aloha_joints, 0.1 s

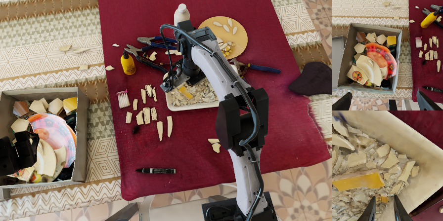R joints 9 142 125 -73 1 -107, 477 -156 26, 2 0 -100, 90 43 2, 25. L joints 13 77 99 -84 6 12, 273 281 315, 50 3 -87, 2 -100 -2, 92. Camera 153 -22 743, 30 -4 -95, -17 -98 -1
[0.234, 1.335, 1.734, -1.464, 0.098, 0.206, 1.00, 0.155, 2.473, 2.178, -1.266, 0.010, -1.859, 0.27]

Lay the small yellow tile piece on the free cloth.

[0.234, 1.335, 1.734, -1.464, 0.098, 0.206, 1.00, 0.154, 2.490, 2.196, -1.280, 0.011, -1.863, 0.27]
